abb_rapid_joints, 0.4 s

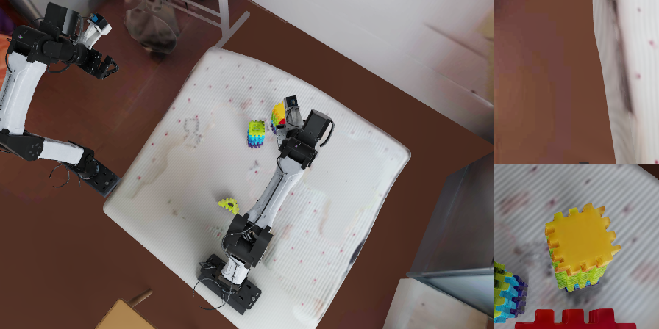R joints 6 105 97 -46 -26 -34, 463 -188 223, 48 50 -72, 74 -68 2, 52. L joints 12 76 97 -83 6 11, 274 352 315, 48 0 -88, 0 -100 0, 94. Camera 30 -353 1234, 25 18 -95, 60 -80 0
T_ROB_R: MoveAbsJ [5.8,105.3,97.1,-46.1,-26.4,-33.6], vmax, fine, tool0;
T_ROB_R: g_MoveTo 51.8;
T_ROB_L: MoveAbsJ [12.4,75.7,96.7,-82.8,6.3,10.9], vmax, fine, tool0;
T_ROB_L: g_MoveTo 94.3;

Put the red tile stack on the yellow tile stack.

T_ROB_R: MoveAbsJ [4.6,119.0,117.4,-57.5,-37.2,-44.8], vmax, fine, tool0;
T_ROB_R: g_MoveTo 32.4;
T_ROB_L: g_MoveTo 94.6;
